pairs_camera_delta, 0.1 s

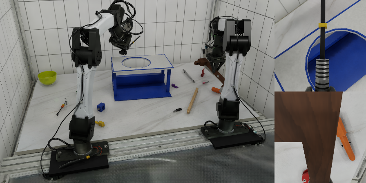R 408 -110 1298, 0 87 49, 94 -17 31, 12. L -60 -224 1267, 27 39 88, 88 26 -39, 16. Camera 685, 0 -87 -49

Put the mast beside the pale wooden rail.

R: grip=-12 | L: position x=+29 y=+10 z=-16 rotation rx=-1.7 ry=+0.8 rz=+0.6 grip=-16
